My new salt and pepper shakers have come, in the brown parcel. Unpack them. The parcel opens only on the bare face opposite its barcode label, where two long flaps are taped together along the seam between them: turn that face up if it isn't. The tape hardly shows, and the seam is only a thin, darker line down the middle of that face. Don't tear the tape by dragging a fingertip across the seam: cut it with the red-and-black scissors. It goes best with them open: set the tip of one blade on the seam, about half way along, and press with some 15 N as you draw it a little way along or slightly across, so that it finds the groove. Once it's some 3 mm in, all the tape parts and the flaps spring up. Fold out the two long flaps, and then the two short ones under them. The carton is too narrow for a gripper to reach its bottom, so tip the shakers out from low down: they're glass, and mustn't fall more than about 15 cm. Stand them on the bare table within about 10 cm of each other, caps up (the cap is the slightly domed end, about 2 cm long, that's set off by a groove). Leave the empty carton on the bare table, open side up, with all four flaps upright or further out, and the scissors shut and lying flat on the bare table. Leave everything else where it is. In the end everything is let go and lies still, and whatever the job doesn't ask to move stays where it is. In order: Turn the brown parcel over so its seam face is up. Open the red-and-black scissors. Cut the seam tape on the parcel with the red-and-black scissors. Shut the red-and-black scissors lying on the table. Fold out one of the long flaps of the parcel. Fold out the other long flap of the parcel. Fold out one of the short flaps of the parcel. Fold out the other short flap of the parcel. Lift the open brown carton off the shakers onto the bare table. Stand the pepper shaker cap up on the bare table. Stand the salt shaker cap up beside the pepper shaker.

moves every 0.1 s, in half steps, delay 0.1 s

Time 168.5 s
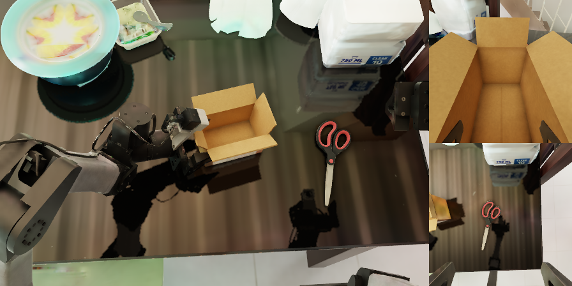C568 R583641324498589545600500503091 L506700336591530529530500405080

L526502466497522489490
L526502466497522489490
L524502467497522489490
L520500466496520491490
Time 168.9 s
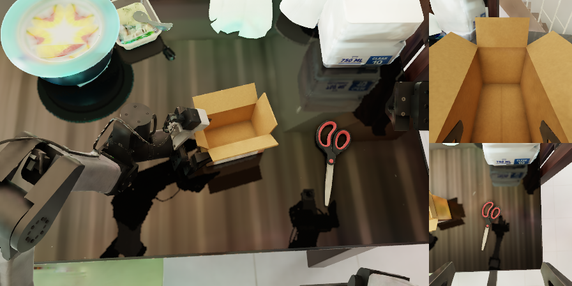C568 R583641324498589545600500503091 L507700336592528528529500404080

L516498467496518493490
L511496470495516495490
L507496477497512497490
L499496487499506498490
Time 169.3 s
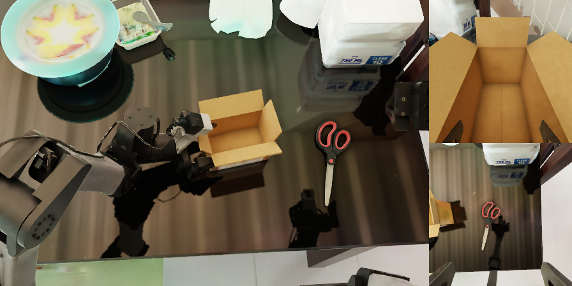C568 R583641324498589545600500503091 L510701332594526520522497402080

L494496498
L492498506
L492498508
L492498508
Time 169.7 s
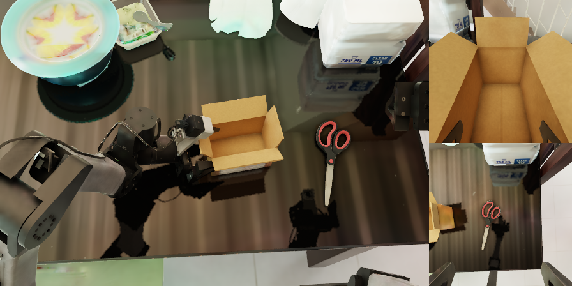C568 R583641324498589545600500503091 L510701330595526518519496402080

L493498509
L496498507
L496496505
L498496506
L498496506
L498496506
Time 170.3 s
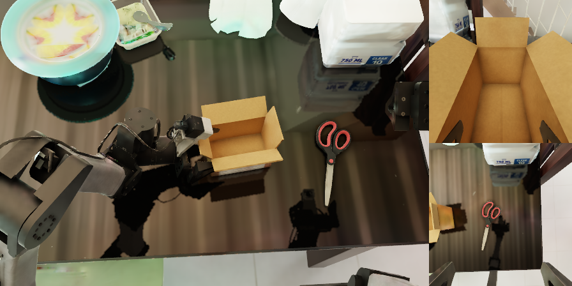C568 R583641324498589545600500503091 L510701330595525518519496402080

L498496506
L498496508
L498496506
L498496506502498501514
L498496506502498501514
L498496506502498501509
L499496504
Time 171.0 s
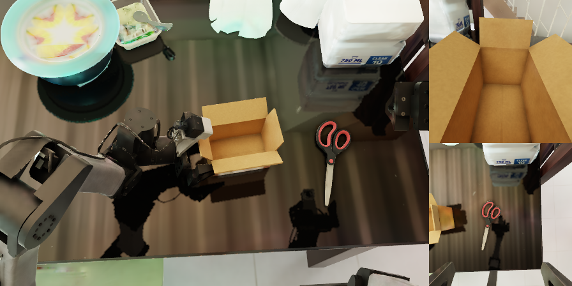C568 R583641324498589545600500503091 L510701331595526518520496402092

L499496504
L499496502
L492494498502502501500
L487492494502504501500
L470490489
L454488485
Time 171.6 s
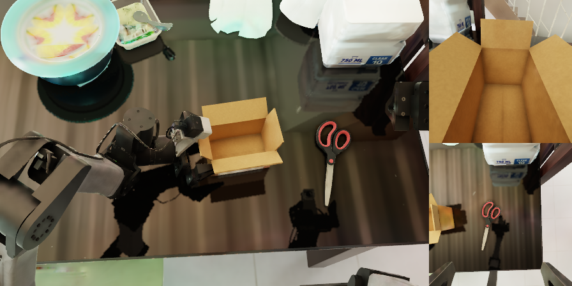C568 R583641324498589545600500503091 L508700331595525520521497402092

L443488480498506499500
L442488476498508499500
L442498469495510503500
L442506463490512506500
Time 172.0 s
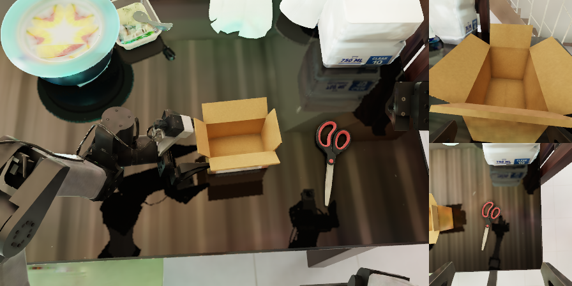C568 R583641324498589545600500503091 L498697330594525523524498403092

L437524451482516518500
L434540440475518528500
L454540441476518525500
L452532443477520529500
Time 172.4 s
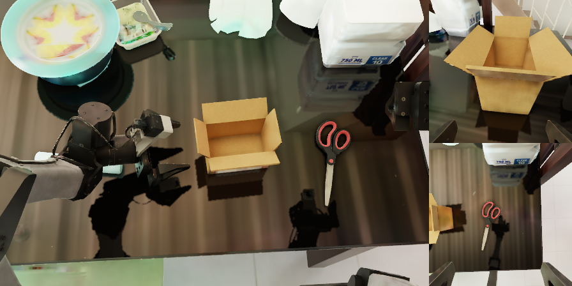C568 R583641324498589545600500503091 L488696328592534522524499403092

L447522444480522536500
L436500455484522541500
L434482467490522543500
L432492468487520546500
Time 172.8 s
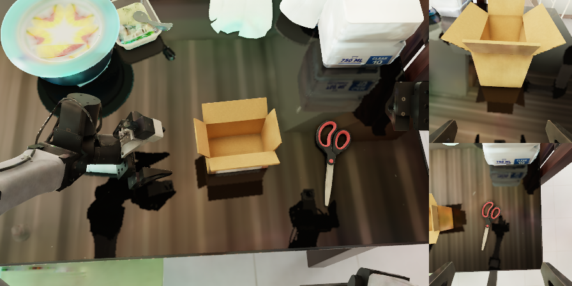C568 R583641324498589545600500503091 L479694327585549517518502402092

L428510461482518551500
L425520458479516552465
L423518457481516553465
L422514459483516553483
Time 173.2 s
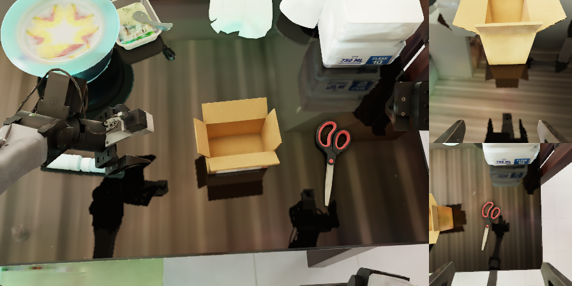C568 R583641324498589545600500503091 L469693328572568514513506401058

L422512459483516553500
L422510461481514553500
L422512461481514553500
L421512463480512550500
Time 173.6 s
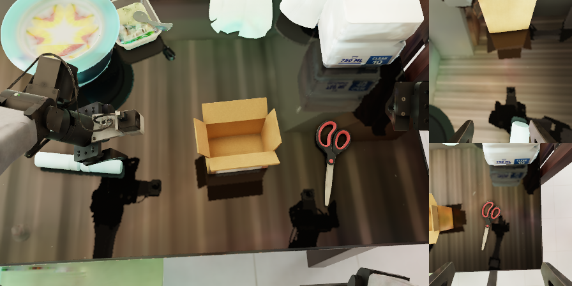C568 R583641324498589545600500503091 L458692329553584513507511401057

L423516464480512550500
L424520466478510548500
L426522467478510548500
L424528466478510550500
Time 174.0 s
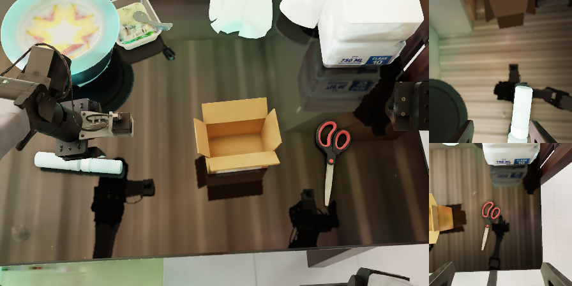C568 R583641324498589545600500503091 L448691329532594513502513401057

L424532466476510549500
L426536467476510549500
L433534466475508545500
L443528467477506537500
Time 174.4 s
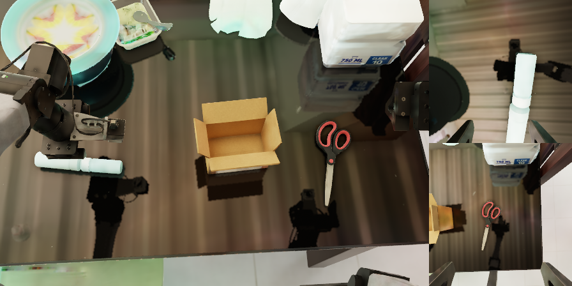C568 R583641324498589545600500503091 L438694329511599512497512401057

L451526468476506533500
L459524468478506527500
L464526467476506525500
L468526466475506522500
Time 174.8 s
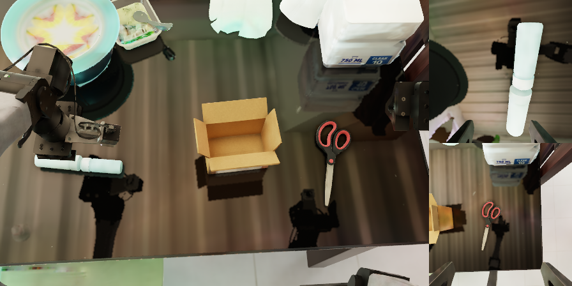C568 R583641324498589545600500503091 L433695329499599512495512401057

L470528465476506520500
L477526462475504516500
L477526462475504516500
L478530461473504515500
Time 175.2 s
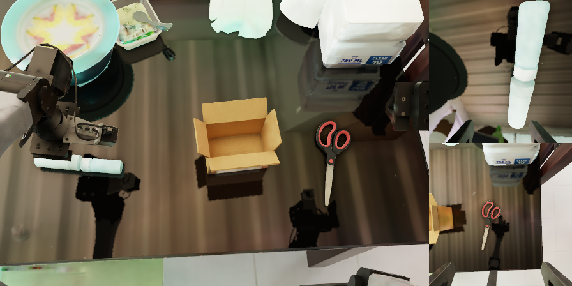C568 R583641324498589545600500503091 L430695330493599512493512401057

L480530459473504513500
L485528458472504511500
L489526459473504507500
L491526458473504507500
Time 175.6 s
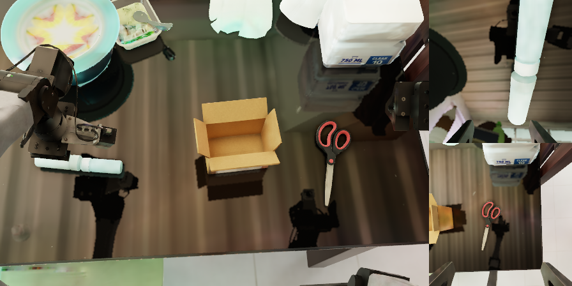C568 R583641324498589545600500503091 L428696330489599512493511401057

L493526459474504505500
L493526459474504505500
L492522460476502506500
L495512467482502503500
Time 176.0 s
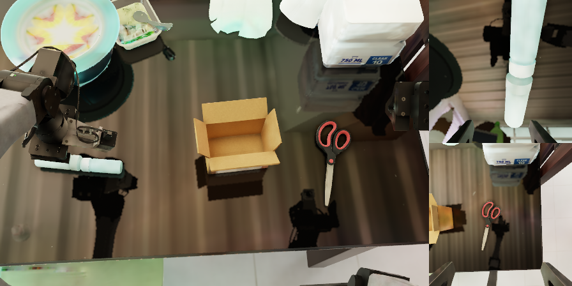C568 R583641324498589545600500503091 L428699327488599506491505400057

L496502476489500503500
L498500485493500502500
L500500492
hold
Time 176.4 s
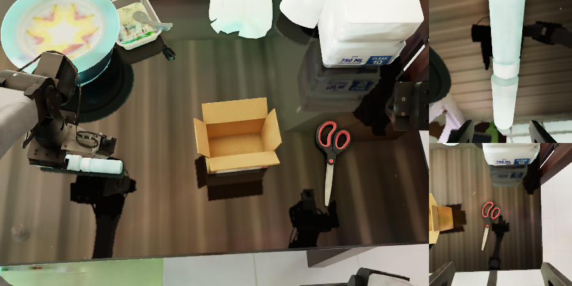C568 R583641324498589545600500503091 L427699324487599501491500400057

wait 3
L498504506502500499500
L497508510
L493522509504502499500
L492534508
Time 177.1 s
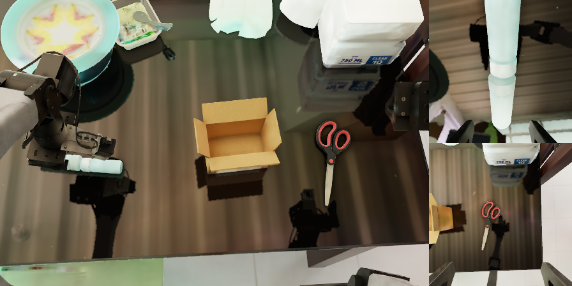C568 R583641324498589545600500503091 L427700324486599500491498400057

L492544508505502497500
L492542514507500498500
L495536519509500496500
L498528522511500497500
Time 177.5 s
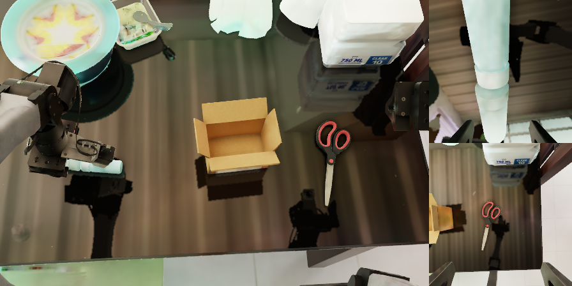C568 R583641324498589545600500503091 L426706322486599497491496401057

L498522522511500497500
L498522520509500496500
L497524518509500498500
L498526516507500498500
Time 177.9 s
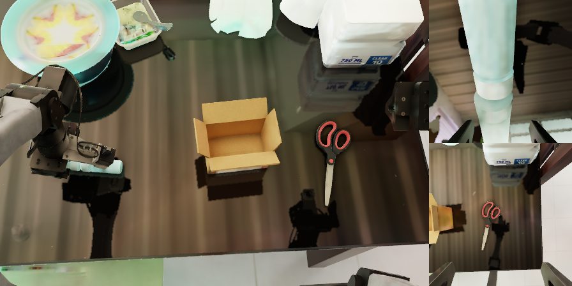C568 R583641324498589545600500503091 L425708322486599498491497400057

L498520516507502498500
L498516516507502498500
L498512514509500498500
L498510514507500498500
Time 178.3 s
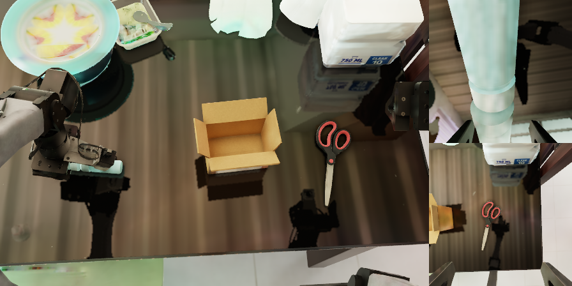C568 R583641324498589545600500503091 L425710322486599498491496401057

L498510514507500498500
L500508516507500498500
L500506516509500498500
L500506516509500498500
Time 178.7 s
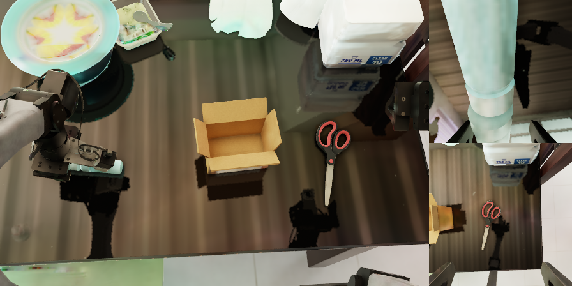C568 R583641324498589545600500503091 L425711322486599498491497400057

L499504512507500498500
L499502510
L500500506
hold
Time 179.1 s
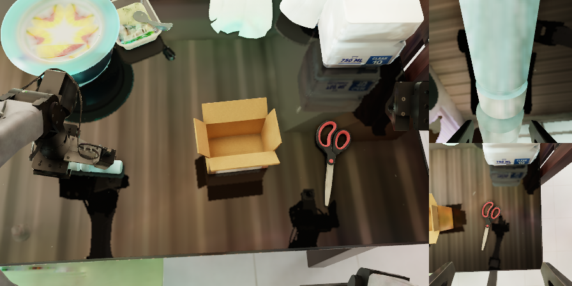C568 R583641324498589545600500503091 L425712324486599501491500400057

hold
hold
hold
L501500498500500500468
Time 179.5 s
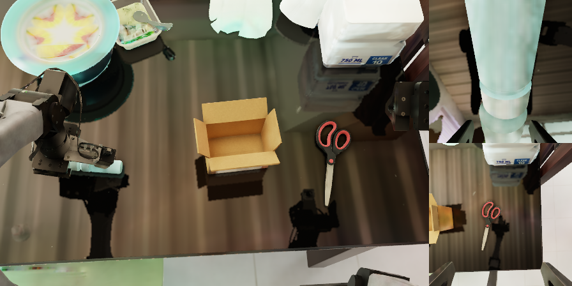C568 R583641324498589545600500503091 L425712324486599501491500400057

L501500498500500500468
L501498498500500500484
L501498498500500500494
L500498500500500500494
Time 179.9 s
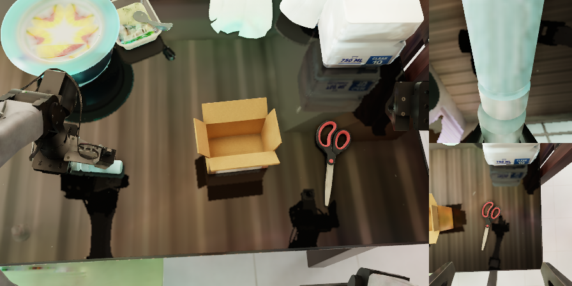C568 R583641324498589545600500503091 L425712324486599501491500400031

L501498498500500500494
L499482487494498498504
L498466477490498499500
L507444496500490492500
L517420519513482483500
L530414542528474475500
L540418549536466469500
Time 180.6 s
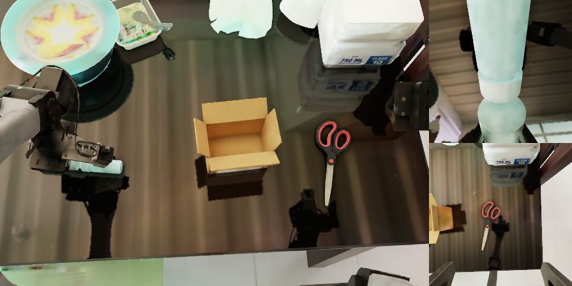C568 R583641324498589545600500503091 L425706326489599503495503400031

L548434543535462464500
L552444550538460461500
L554450553540460459500
L554454553542460460500
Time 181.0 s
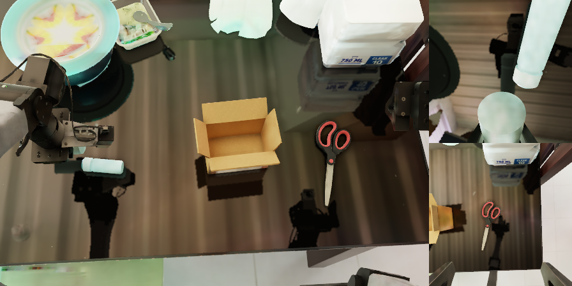C568 R583641324498589545600500503091 L430700329501599516512516402031

L557452556543460458500
L558448560545460457500
L561446563548460455500
L563442565550462456500
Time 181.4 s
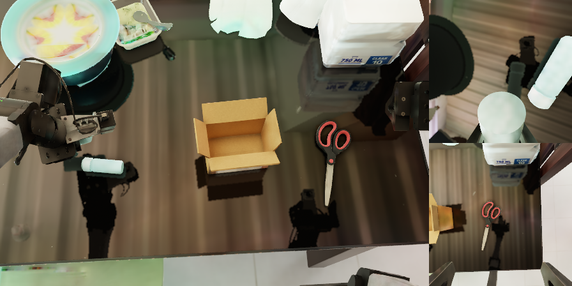C568 R583641324498589545600500503091 L434698333509595531534527410031

L564440568552462454500
L562434569552462454500
L562432569555464453500
L559426571557464454500
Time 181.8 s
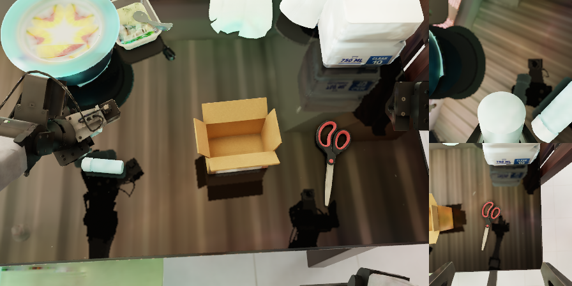C568 R583641324498589545600500503091 L440697337515587548553534422031

L557424572557462454500
L552420573559460454500
L548416574561458455500
L544412573562458455500
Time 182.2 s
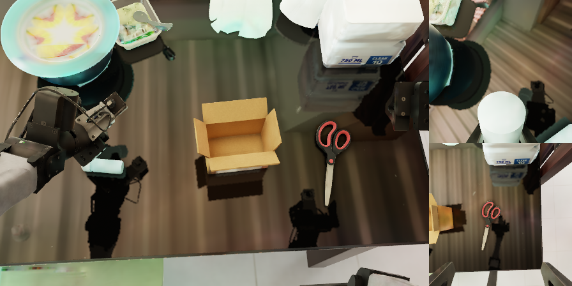C568 R583641324498589545600500503091 L447697340519576562570534437031

L544408573563456453500
L543408570565456452500
L541416568564456451500
L538426563560456450500
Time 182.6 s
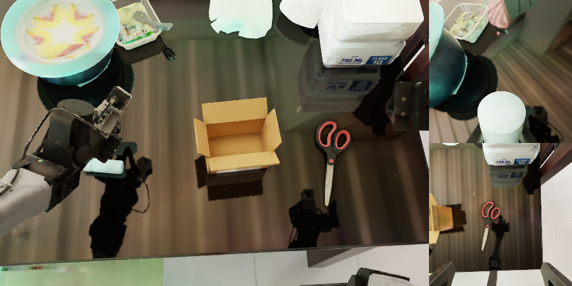C568 R583641324498589545600500503091 L453694345517560579584534457031

L538432558558456450500
L536428556560454448500
L535428552560454448500
L532430548560454448500
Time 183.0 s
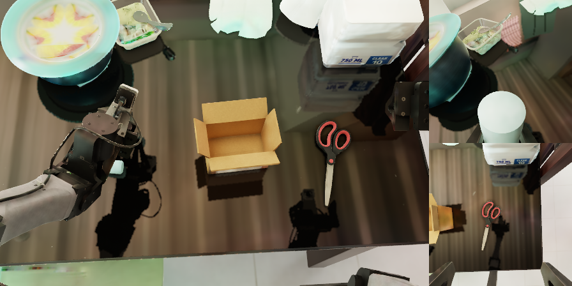C568 R583641324498589545600500503091 L459696349509545589594527477031

L531436544558456448500
L534440543556456447500
L540446542553462453500
L546444544550470456500
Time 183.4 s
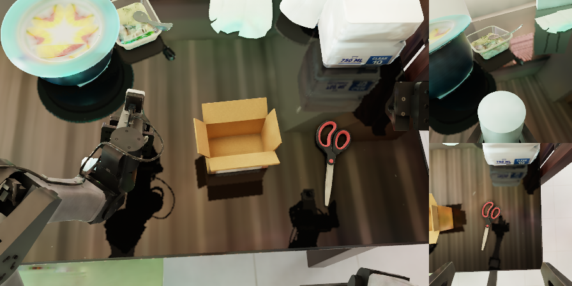C568 R583641324498589545600500503091 L464700352498532595598518496031

L538442536544476461500
L528454527534484466500
L523464521528488473500
L524470519524492475500
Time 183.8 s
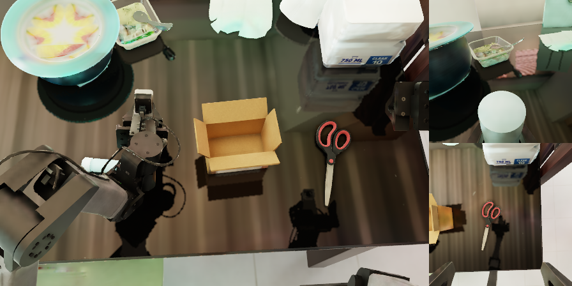C568 R583641324498589545600500503091 L467700355493523597599510505031

L522476517521494479500
L518482511518496482500
L516488509515496483500
L514488508513496485500
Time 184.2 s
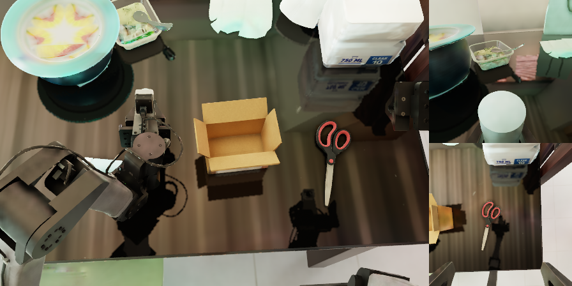C568 R583641324498589545600500503091 L468700356492519598600507507031

L514492508510498486500
L515498506510498488500
L515500506509498490500
L513502506507498490500
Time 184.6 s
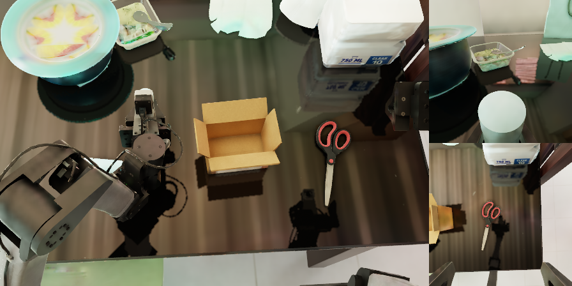C568 R583641324498589545600500503091 L469700357492517598600505507031

L513502504505500491500
L514502502504500493500
L514502502504500493500
L514502502504500493500
L514502502504500493500
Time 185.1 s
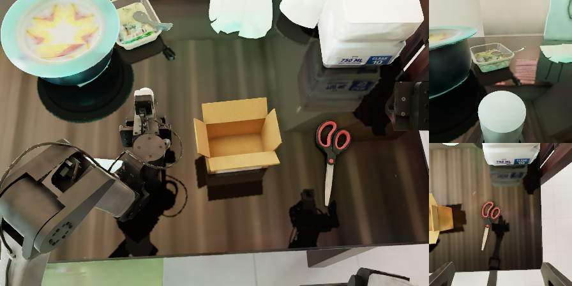C568 R583641324498589545600500503091 L469700357492516598600504508031

L512502501504500493500
L508502500
hold
hold
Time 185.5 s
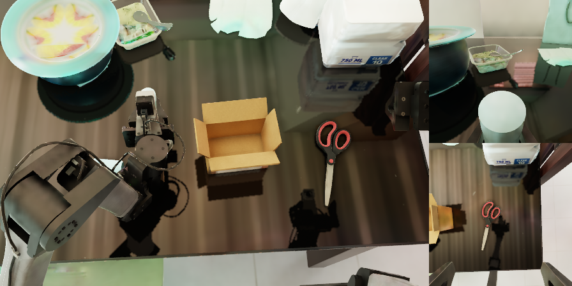C568 R583641324498589545600500503091 L470700357492514599600501508031

hold
hold
L500502500498500501538
L500502500498500501538
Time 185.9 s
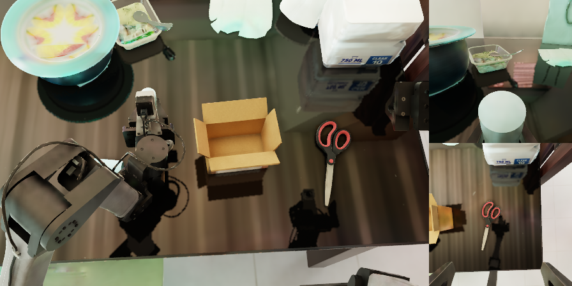C568 R583641324498589545600500503091 L470701357492515599600501508047

L499498502500500500521
L499490502
L499488502
L499488502
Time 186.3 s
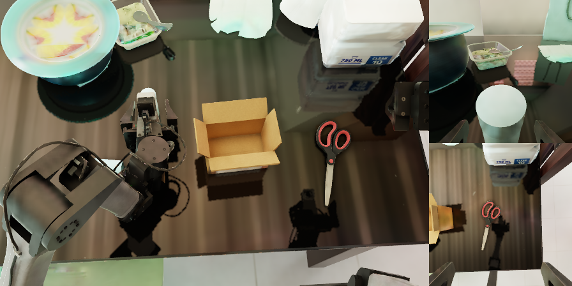C568 R583641324498589545600500503091 L471702357492516598600502508068

L497486495502498501500
L494482486500496500500
L493472467498494501500
L490460447493492502500
L481456434488486497500
L470462429482480491500
L457474430475472485500
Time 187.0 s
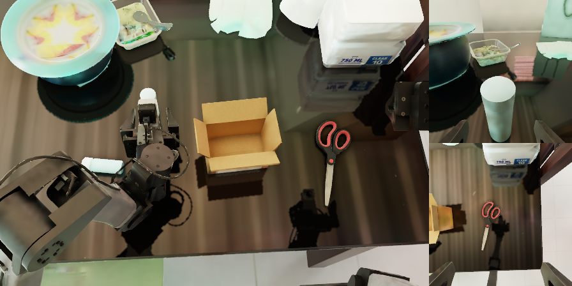C568 R583641324498589545600500503091 L471697348491521597600500509068

L449486430469466483500
L446490433466464480500
L448490435467462478500
L452486443468462474500
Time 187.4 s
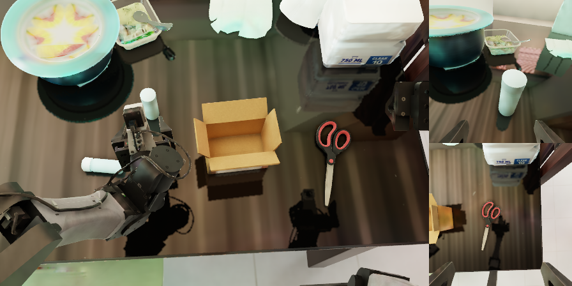C568 R583641324498589545600500503091 L468693339483537591597490522068

L453484445468460474500
L453486447468462474500
L454488448468464474500
L459492447466466472486
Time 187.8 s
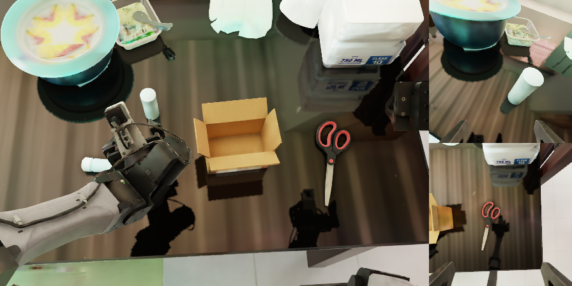C568 R583641324498589545600500503091 L464690334475552582589479541068

L460492449464466471486
L464492452465468469493
L459492453465468469500
L456494456463468469500
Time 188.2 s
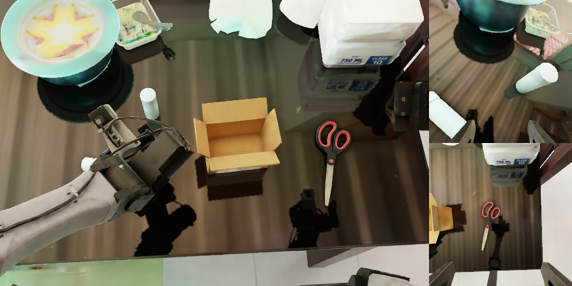C568 R583641324498589545600500503091 L463690329474567569578472556055

L460492458463468469500
L464494459463468469500
L466494457463470469500
L466498459463470469500
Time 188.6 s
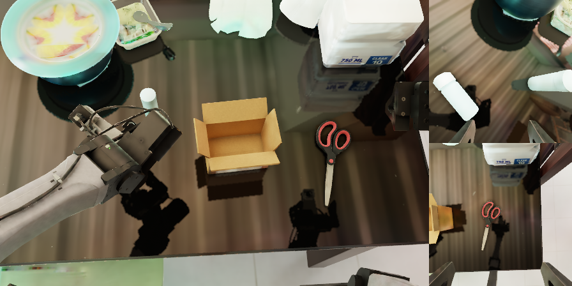C568 R583641324498589545600500503091 L459690327477581553563471572055

L468498460463470469500
L469498462465472469500
L470500465465472469500
L470504467465472469500
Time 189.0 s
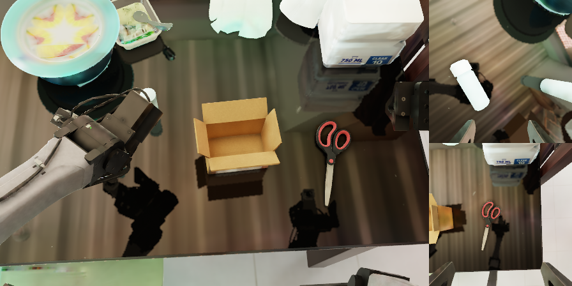C568 R583641324498589545600500503091 L455691325484591538547473584055

L471504471465472469500
L471510471463474469500
L473516472463474471500
L475526472461474470500
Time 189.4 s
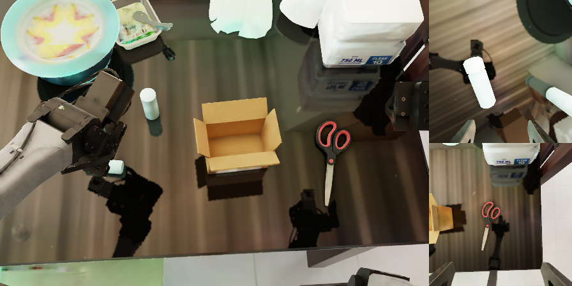C568 R583641324498589545600500503091 L450692325495597525529478593055

L477528473460476472500
L484520475469482479500
L490514476472486482500
L492512477476488483500
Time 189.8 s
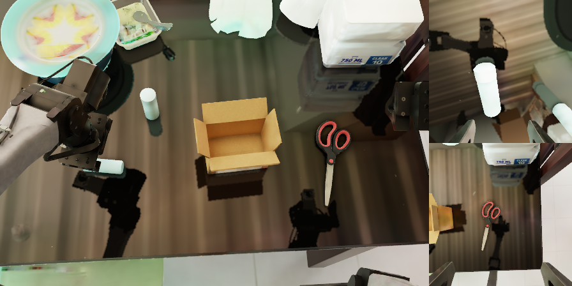C568 R583641324498589545600500503091 L447696325503599513517487598055

L489512478476488483500
L486514477475488485500
L492508477479492488500
L491506479480492490500
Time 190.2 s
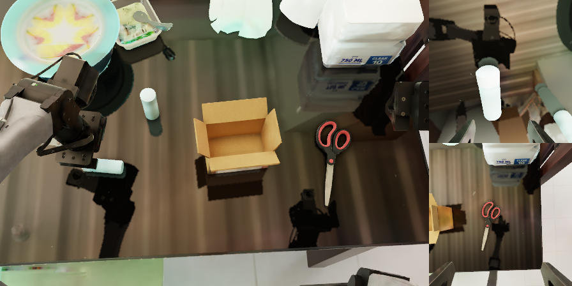C568 R583641324498589545600500503091 L445698325509599507511492599055

L489506478480492490500
L489506478481492493500
L490504476483494495500
L495500474485498496500
